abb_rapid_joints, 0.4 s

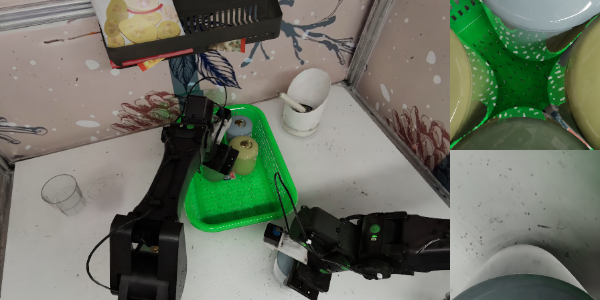R joints 49 84 45 -28 1 1, 211 -74 57, 25 26 -93, 74 -68 1, 79. L joints -27 147 135 -48 11 18, 533 3 71, 35 -36 -86, -73 -68 -1, 86. Camera 68 131 717, 58 -19 -79, -32 -95 0
T_ROB_R: MoveAbsJ [48.9,84.1,44.6,-28.2,1.2,1.4], vmax, fine, tool0;
T_ROB_R: g_MoveTo 79.5;
T_ROB_L: MoveAbsJ [-26.9,146.6,134.7,-48.2,10.7,17.7], vmax, fine, tool0;
T_ROB_L: g_MoveTo 85.8;

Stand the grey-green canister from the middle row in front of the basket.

T_ROB_R: MoveAbsJ [49.0,84.2,44.6,-28.4,1.2,1.4], vmax, fine, tool0;
T_ROB_R: g_MoveTo 86.8;
T_ROB_L: MoveAbsJ [-26.6,147.0,135.0,-48.8,11.0,17.8], vmax, fine, tool0;
T_ROB_L: g_MoveTo 63.4;
